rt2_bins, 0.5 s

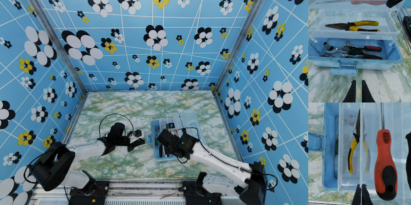R 187 -146 163, 46 1 -89, 12 -99 5, 2. L 229 22 104, 16 -86 -48, -98 -18 -1, 11. Camera -114 -53 901, 63 1 -77, 1 -100 -1

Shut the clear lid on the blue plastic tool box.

0 127 139 125 127 128 128 255 188 103 182 127 128 128 226
